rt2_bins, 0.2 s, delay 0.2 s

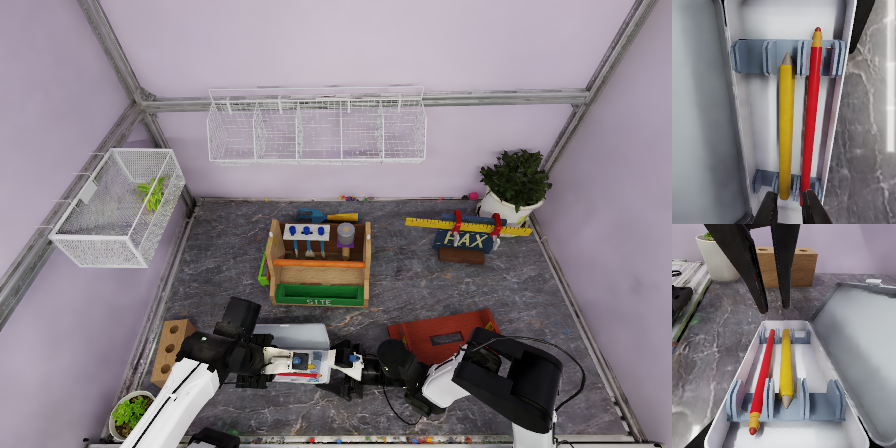R 182 102 59, 13 96 -25, 99 -12 7, 67. L 181 209 91, 19 -33 -93, -98 5 -22, 14. Camera -60 60 872, 64 1 -77, 0 -100 -2

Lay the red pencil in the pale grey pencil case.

0 128 128 128 128 128 128 113 128 128 128 129 128 128 216
